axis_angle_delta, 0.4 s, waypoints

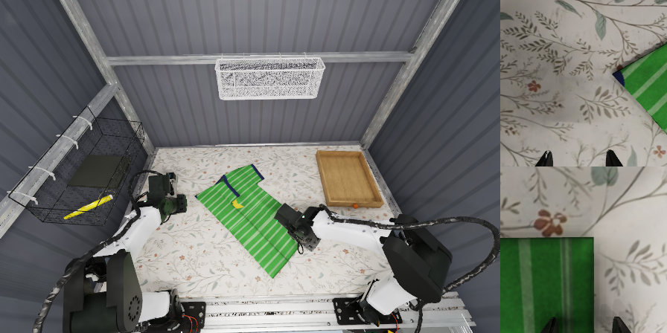R 233 -149 18, 25 -23 -94, -69 -72 -1, 37. L 356 338 89, 57 4 -82, 8 -100 1, 37. Camera -54 60 794, 64 -1 -77, -2 -100 -1

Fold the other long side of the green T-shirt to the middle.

right position: -0.2 -0.2 -0.2; rotation: 0.77 0.06 0.63 0.3; gripper: 0.0
left position: 0.0 0.1 0.1; rotation: 0.50 -0.27 -0.82 0.7; gripper: 3.7
